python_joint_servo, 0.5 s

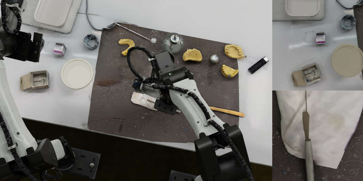R joints 34 99 63 -54 0 -48, 244 -57 45, 0 0 -100, 99 -14 0, 29. L joints 34 81 102 -87 16 31, 261 339 310, 47 -1 -88, -2 -100 0, 94. Camera 4 -10 1101, 23 5 -97, 22 -98 0
right.servo_j([0.593, 1.729, 1.103, -0.951, 0.001, -0.842])
right.gripper.move(0.029)
left.servo_j([0.588, 1.416, 1.786, -1.520, 0.271, 0.545])
left.gripper.move(0.094)

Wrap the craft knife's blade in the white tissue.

right.servo_j([0.660, 1.879, 1.506, -1.216, 0.004, -0.539])
right.gripper.move(0.031)
